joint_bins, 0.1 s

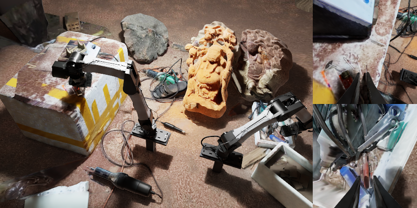R joints -52 144 98 -41 -25 -87, 340 -514 57, 36 22 -91, 57 -82 3, 29. L joints 106 103 114 -92 33 85, -6 550 412, 48 28 -83, 33 -93 -12, 16. Camera -767 -130 1309, 63 24 -74, 35 -94 0

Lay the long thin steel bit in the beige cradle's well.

128 128 128 128 128 128 75 128 128 128 128 128 128 44
